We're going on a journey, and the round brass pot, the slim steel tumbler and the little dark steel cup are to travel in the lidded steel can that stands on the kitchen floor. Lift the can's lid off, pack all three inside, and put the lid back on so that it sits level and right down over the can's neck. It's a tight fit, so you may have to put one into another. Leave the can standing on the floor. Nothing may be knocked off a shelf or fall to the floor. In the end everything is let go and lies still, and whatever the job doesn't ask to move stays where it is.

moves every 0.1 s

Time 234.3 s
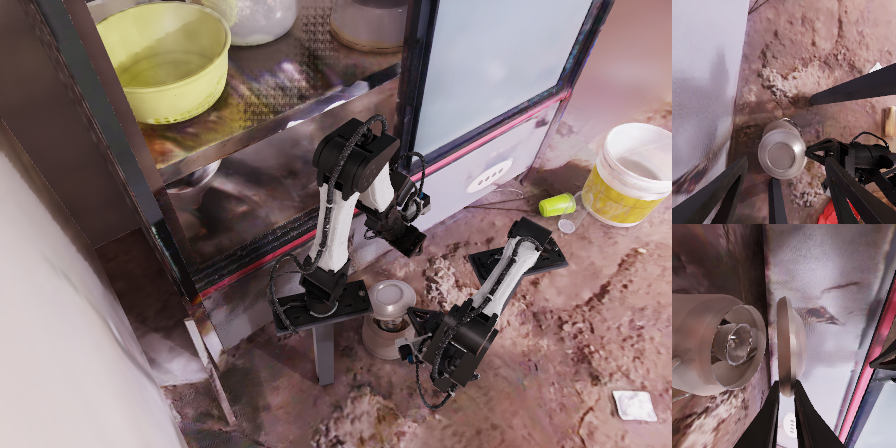C554 R547800405438525574485403520015 L544761432545588515564480426079

R502499501 L501496507504499499500
R501499501 L503494508505500498500
L503495508505500498500
L502495507505500498500
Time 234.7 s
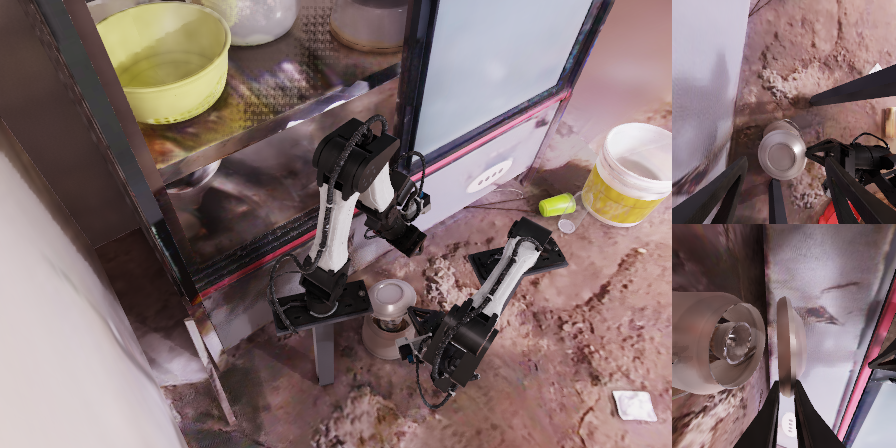C554 R547800405438525575485403519015 L545761432546588516564480426079

L502495506504500499500
L501496505504500499500
L501496505503500499500
L501496505503500499500
L501496505503500499500
L501496505503500499500
L501496505503500499500
L501496505503500499500
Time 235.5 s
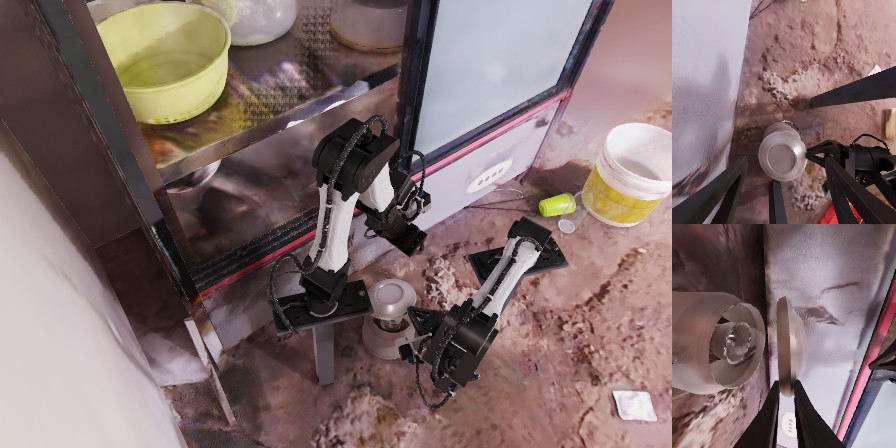C554 R547800405438525575485403519015 L545760433546587517564480426079

L500497504
L500499503
hold
L498501500
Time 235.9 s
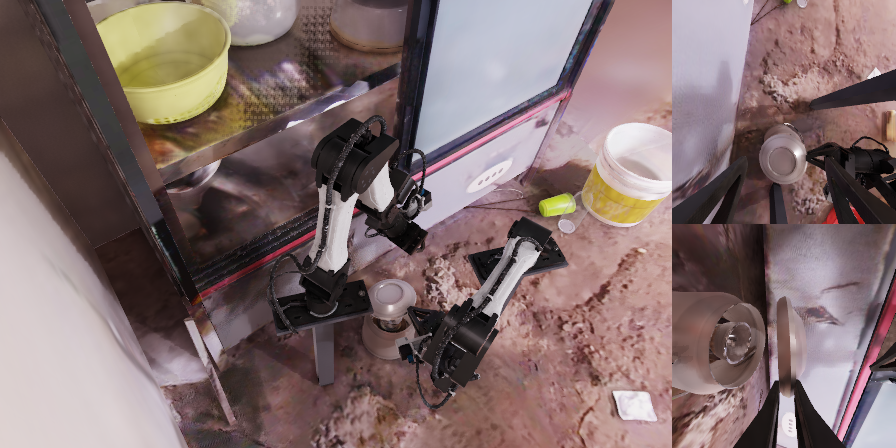C554 R547800405438525575485403519015 L546759434547586518564481426079

L498501500
L498502500
L498502500
L498502500
L497502500
L497502500
L497502499
L498502499
L498502499
R500505500 L497502499
R500511500499500500500 L497502499
R499516500 L497502499
R498522500 L498502499
R498523500 L497502499
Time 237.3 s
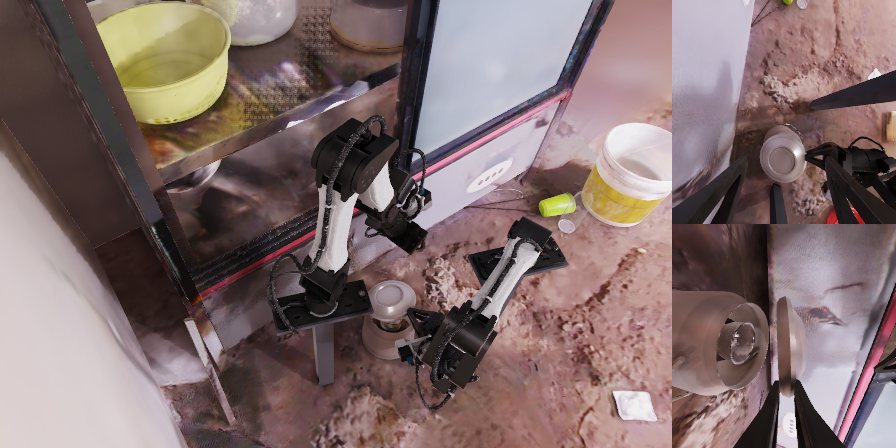C554 R547803405438525575484403519015 L546759434547586518564481426079

R498522500 L498502499
R498519499 L498502499
R498518499 L498502499
R499517500 L498502499
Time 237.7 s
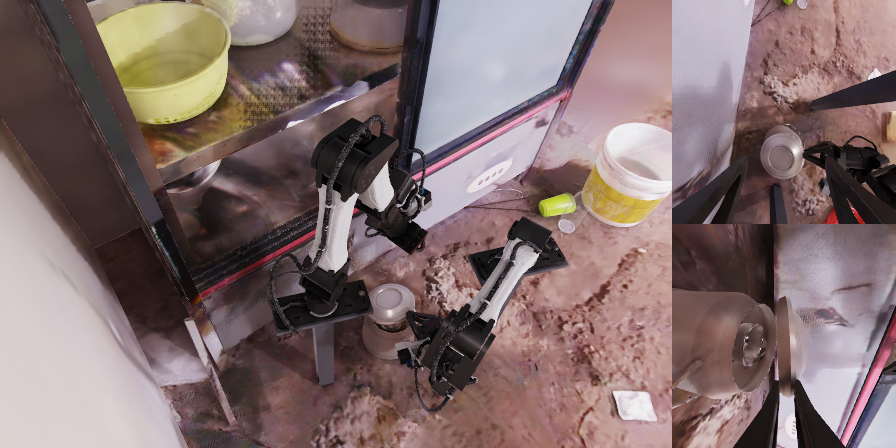C554 R547806405438525574484403519015 L546759434547586518564481426079

R500516500 L498502499
R504513501499501500500 L497502499
R508510501500501499500 L498502499
R510508500 L498501500
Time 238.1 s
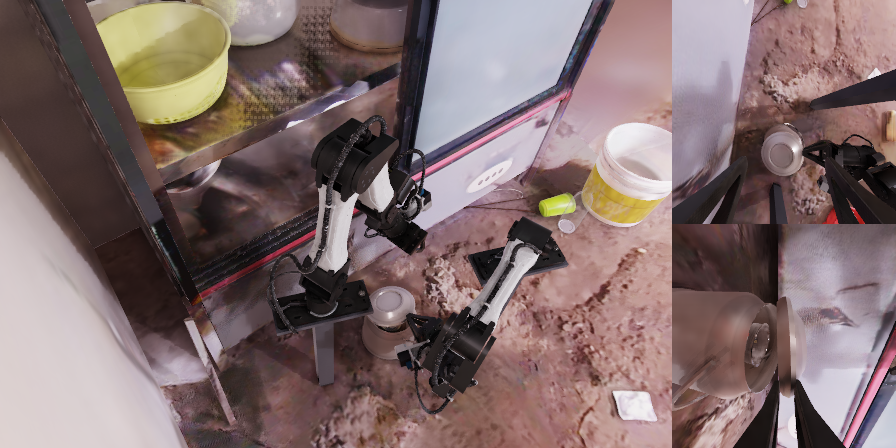C554 R548809404438526574483403519015 L545760434547586518564481426079

R511507500501502498500
R510506501501503499500
R509506501500503499500
R509510502500503499500
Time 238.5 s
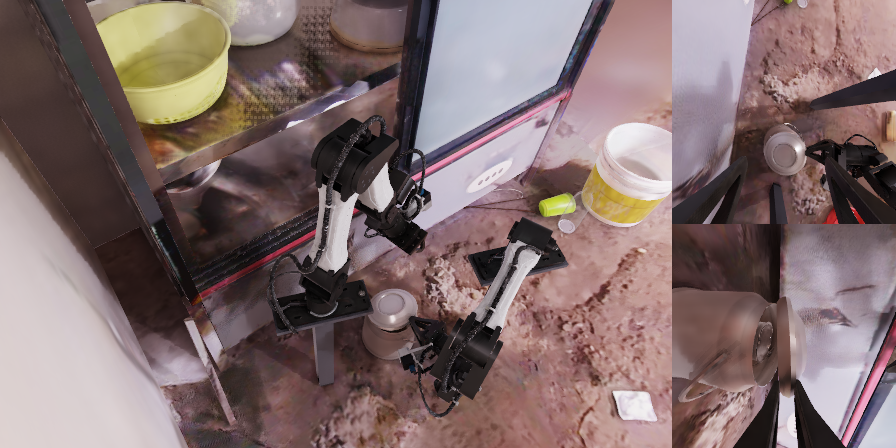C554 R549809402438525574483403518015 L545760434547586518564481426079

R509513503500503499500
R509515504500504499500
R509517504499504499500
R509518503498504499500
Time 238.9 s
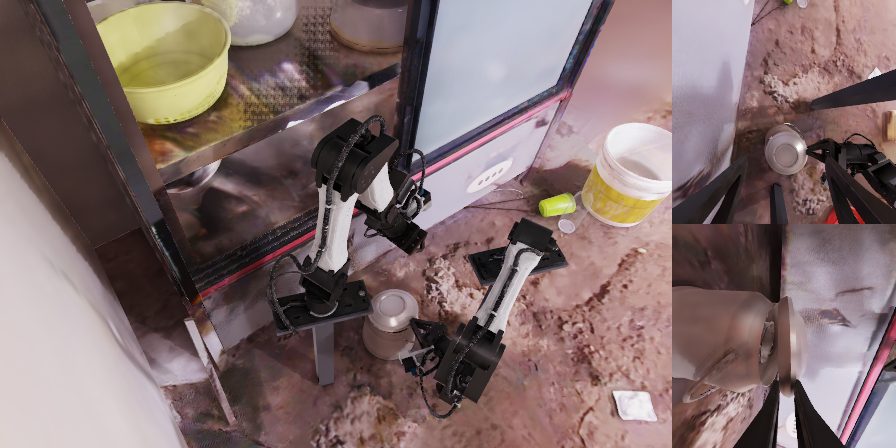C554 R550811402437523574483403516015 L545760434547586518564481426079

R509519503498504499500
R509520503498505499500
R509520503497505500500
R509520504497505500500
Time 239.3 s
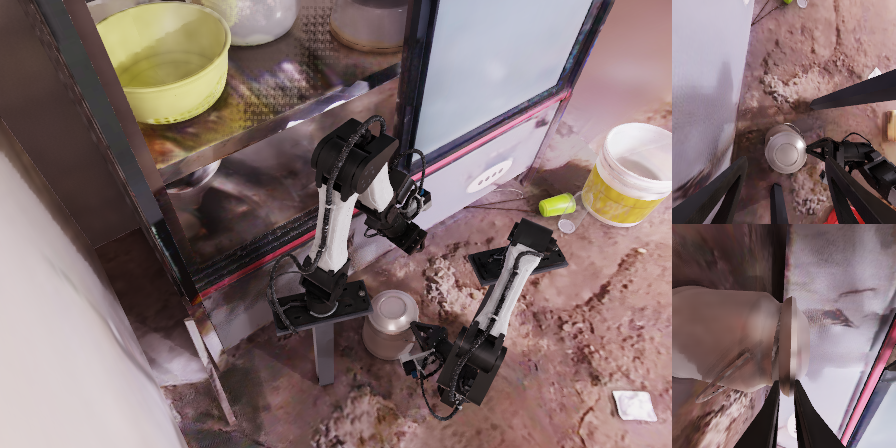C554 R550814401437523574483403515015 L545760434547586518564481425079

R509519504497505499500
R509518504498505499500
R508518503498504499500
R508516504498504500505
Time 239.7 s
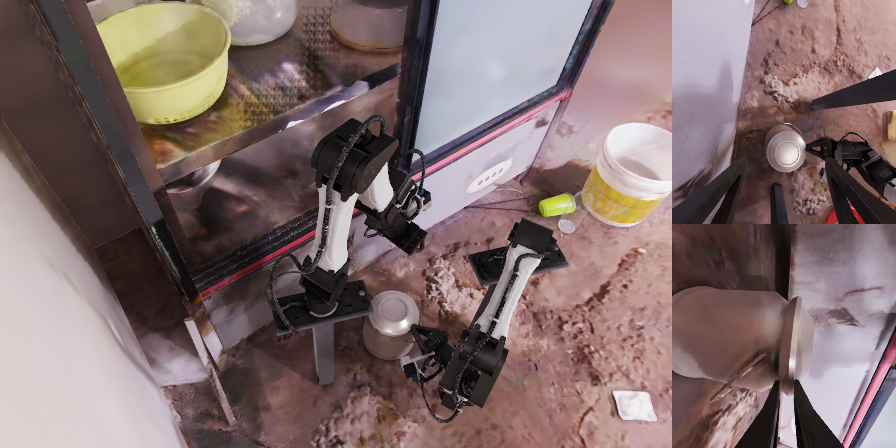C554 R551818400437523574483403516012 L545760434547586519564481425079

R503510502498503501500
R498502501499501502505
R498503501
R498503501498501502505
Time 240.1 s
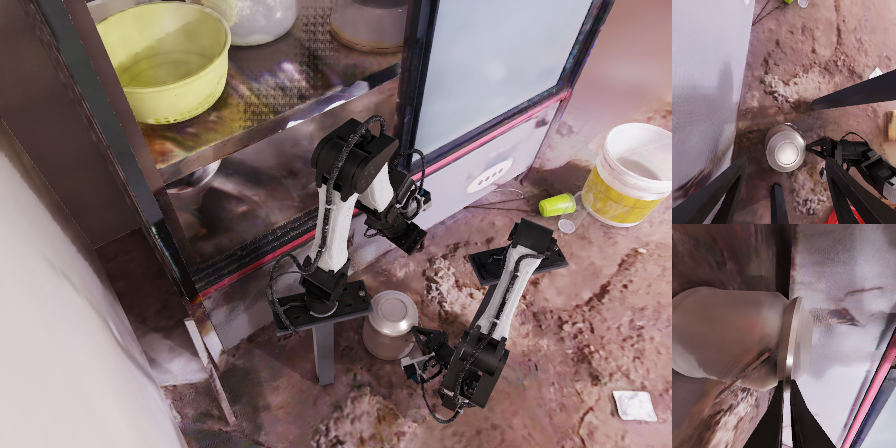C554 R551818400437523574483403516007 L545760434547586519564481426079

R499504500498501502500
R499504500498501502500
R499504500498501502500
R499504500498501502500
R499504500498501502500
R499504500498501502505
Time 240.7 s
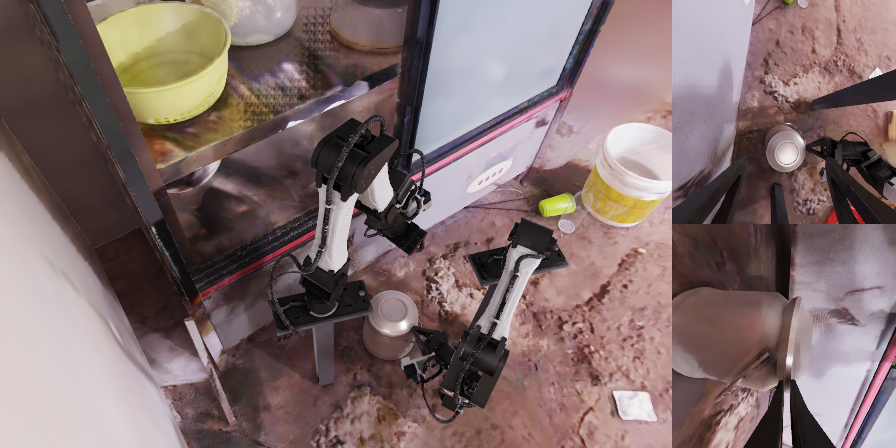C554 R551818400437523574484403516007 L545760434547586519564481426079

R499503502
R500503502
R500503502
R500503502
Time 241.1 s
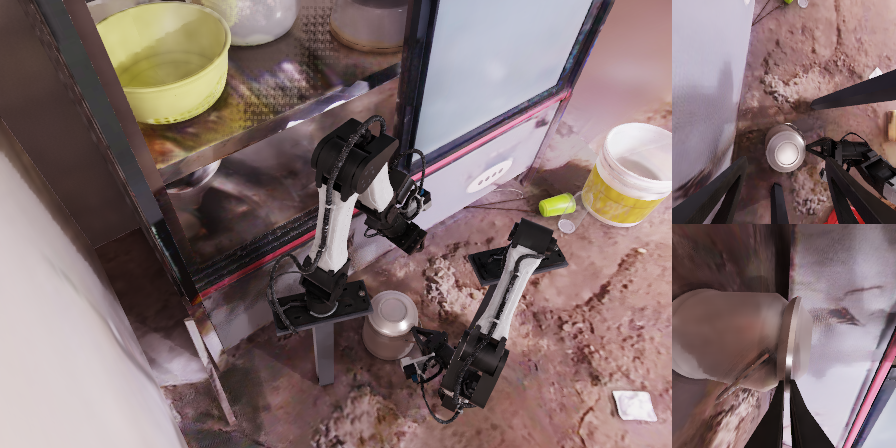C554 R551818400437523574485403517005 L545760434547586519564481426079

R500503502
R500503503499501500505
R500503503
R501503503500501500505
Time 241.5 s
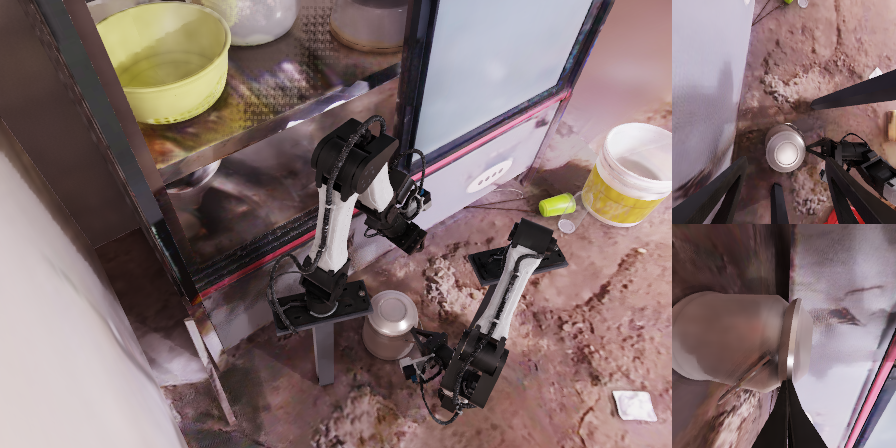C554 R551818399437523574485403517000 L545760434547586519564481426079

R501503503
R501503503
R501502504
R502502505
R502502505
R506503507501502498500
R510505510501503497500
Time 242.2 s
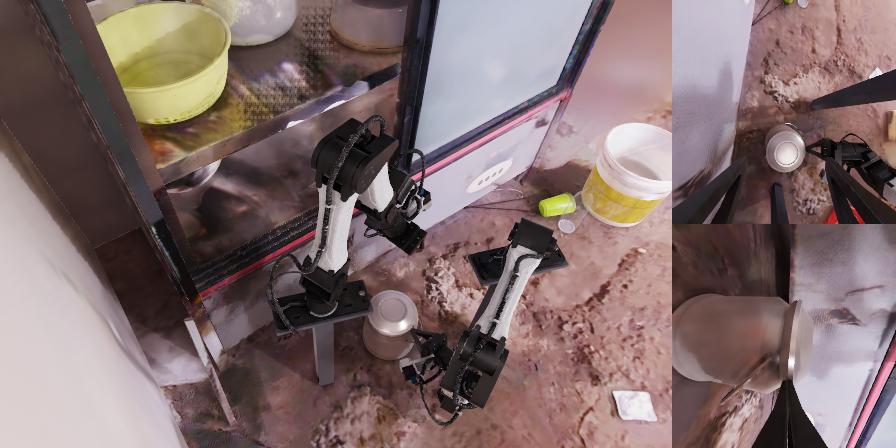C554 R550818399437523574486403518000 L545760434547586519564481426079

R513505512501504497500
R515506513502505496500
R518504512502506496500
R519502510502506496500
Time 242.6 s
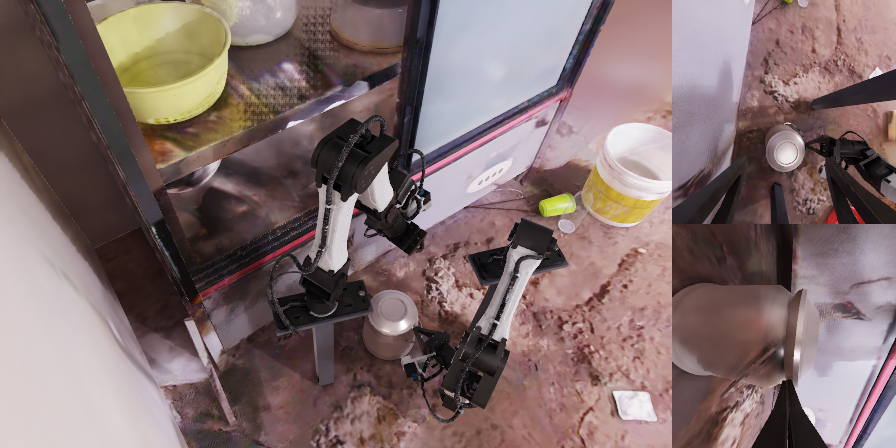C554 R553820401439524576485403519000 L545760434547586518564481426079

R520496499502505497540
R521492489502504498540
R521484483502504498532
R520476483502505498511
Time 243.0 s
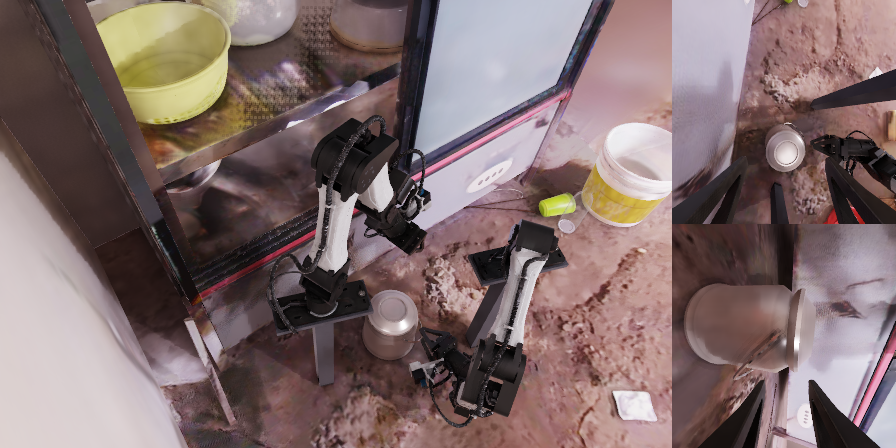C554 R558818396439524575485403519046 L545760434547586518564481426079

R519469483502504498506
R517465477500503499500
R511473481500501499500
R505483489501501500500
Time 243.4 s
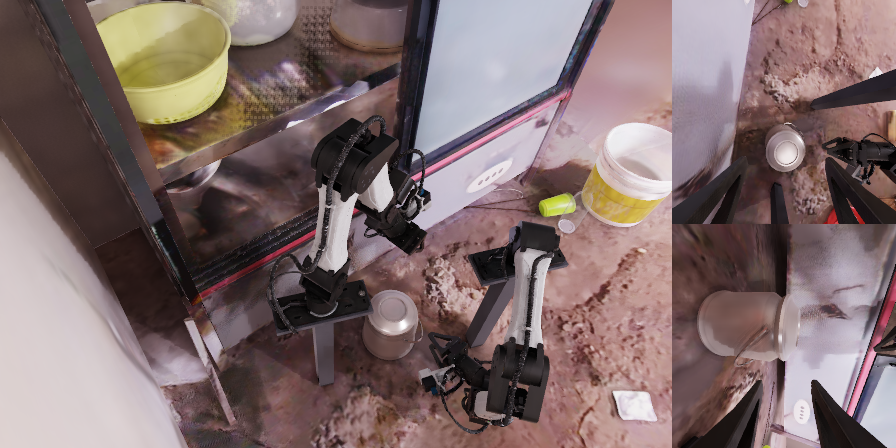C554 R561811389436525573485403520049 L545760434547586518564481426079

R500490497502501500500
R500492501503502500500
R500493500503502499500
R500494500503502499500
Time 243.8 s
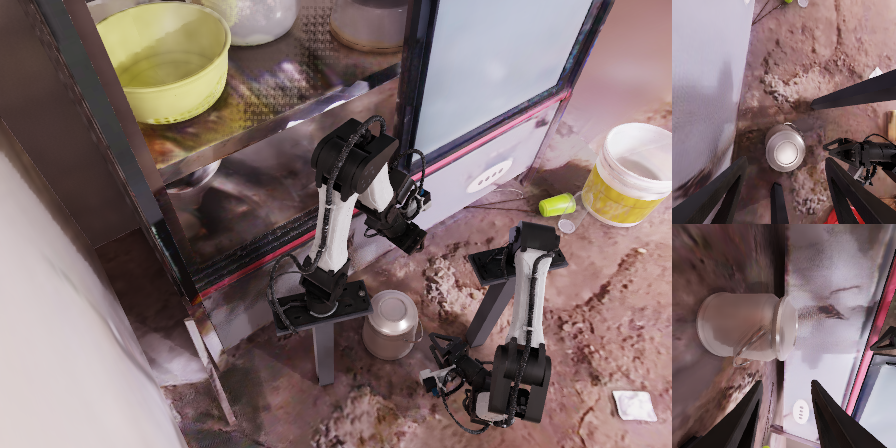C554 R561810389436524573486403519049 L545760434547586518564481426079

R500495500
R500495500
R500495501
R500495501
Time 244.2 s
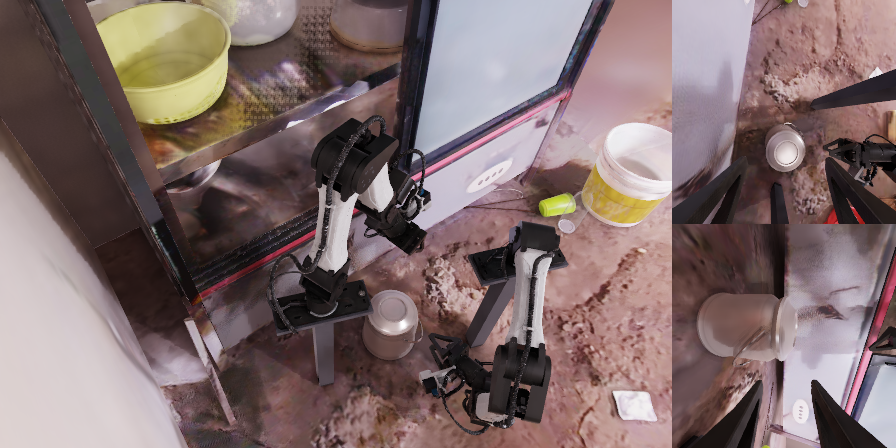C554 R561810388436524573486403519049 L545760434547586518564481426079

R500496501
R500496501
R500496501
R500496501
R500496501
R501496501
R501497501
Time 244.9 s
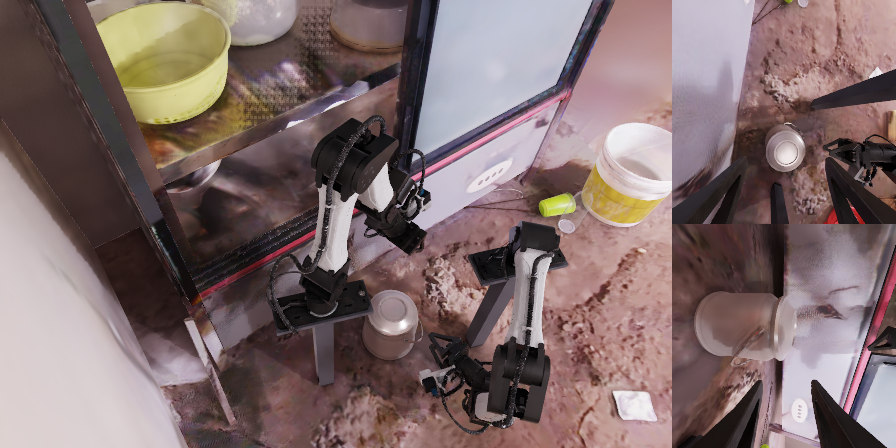C554 R561810389437523574486403518049 L545760434547586518564481426079

R501497500
R501497500
R501497500
R501497500
R501497500
R501497500
R501498500
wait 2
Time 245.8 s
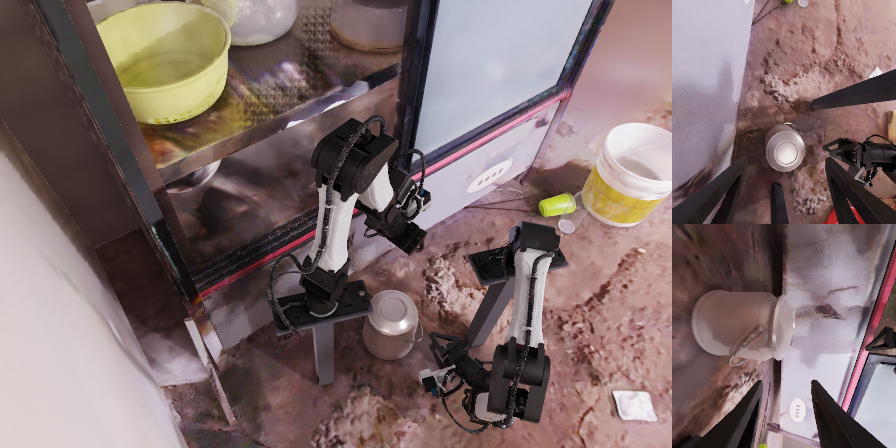C554 R561809389437522574485403517049 L545760434547586518564481426079

hold
hold
hold
hold
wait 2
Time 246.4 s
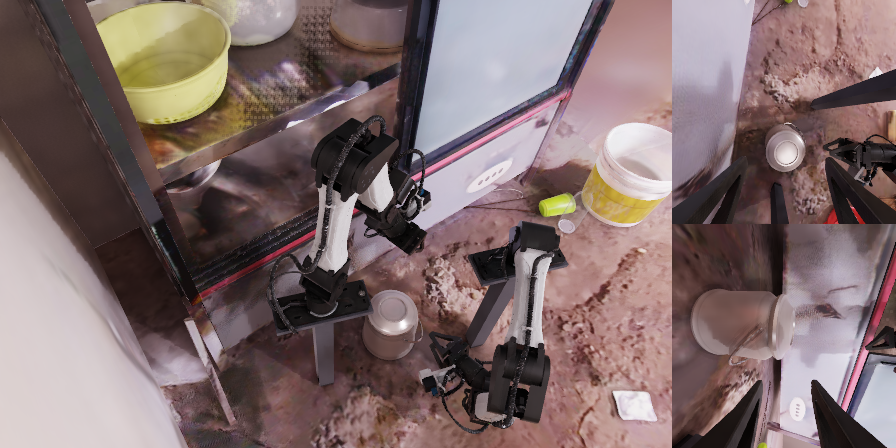C554 R561809389437522575485403517049 L545760434547586518564481426079

hold
hold
hold
hold
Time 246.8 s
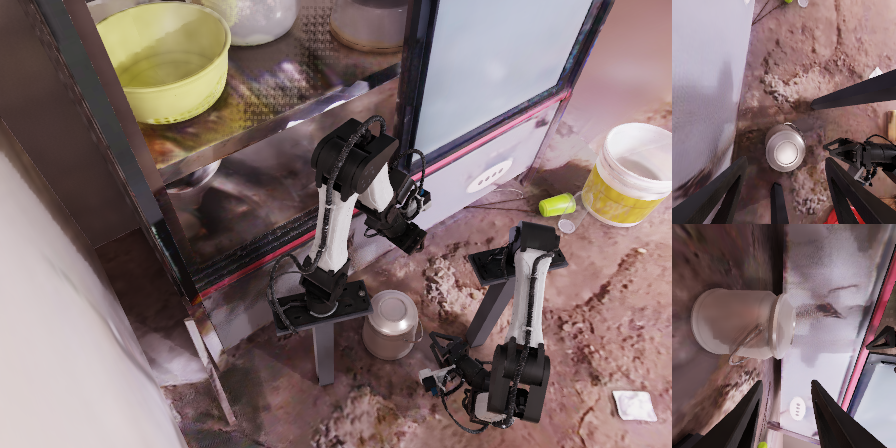C554 R561809389438523575485403517049 L545760434547586518564481426079

hold
hold
hold
hold
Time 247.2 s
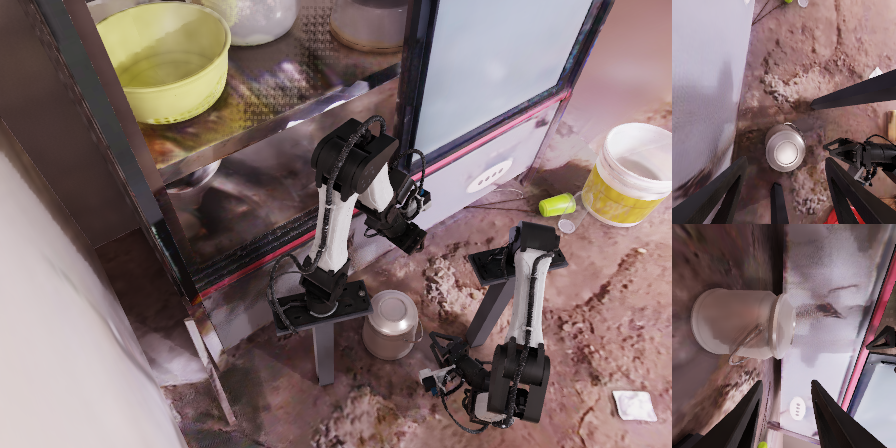C554 R561809389438523575485403517049 L545760434547586518564481426079

done
